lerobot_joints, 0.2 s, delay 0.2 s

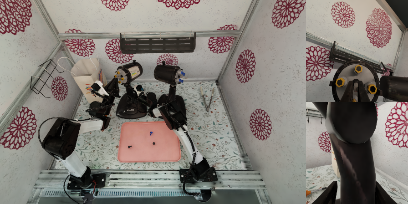R joints 29 147 91 66 -29 6, 522 78 139, 51 84 18, 86 -52 0, 55. L joints -22 101 47 82 1 -22, 436 121 336, 79 -35 50, -55 -78 32, 7. Camera -159 -76 894, 61 0 -79, -5 -100 -3
{"right_j1.pos": 28.6, "right_j2.pos": 147.4, "right_j3.pos": 91.2, "right_j4.pos": 66.4, "right_j5.pos": -29.1, "right_j6.pos": 6.2, "right_grip.pos": 58, "left_j1.pos": -22.1, "left_j2.pos": 100.9, "left_j3.pos": 47.5, "left_j4.pos": 82.3, "left_j5.pos": 1.3, "left_j6.pos": -22.1, "left_grip.pos": 8}

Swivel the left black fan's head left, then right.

{"right_j1.pos": 28.9, "right_j2.pos": 147.5, "right_j3.pos": 91.5, "right_j4.pos": 65.5, "right_j5.pos": -29.4, "right_j6.pos": 5.8, "right_grip.pos": 14, "left_j1.pos": -35.0, "left_j2.pos": 102.2, "left_j3.pos": 50.8, "left_j4.pos": 80.4, "left_j5.pos": -23.7, "left_j6.pos": 25.6, "left_grip.pos": 0}
